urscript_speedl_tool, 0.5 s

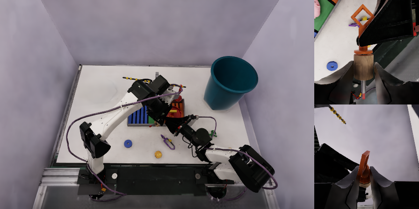R 67 782 358, -71 -6 70, -30 93 -22, 15. L 31 756 338, 43 90 0, 64 -31 -70, 32. Camera 987, 2 87 49, 100 -2 0

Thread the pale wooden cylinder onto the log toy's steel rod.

speedl(in_tool([0.000, 0.001, 0.000, 0.00, 0.00, -0.01]), a=5) # right
rq_move(255) # right
speedl(in_tool([0.001, 0.001, 0.001, 0.00, 0.00, 0.00]), a=5) # left
rq_move(55) # left
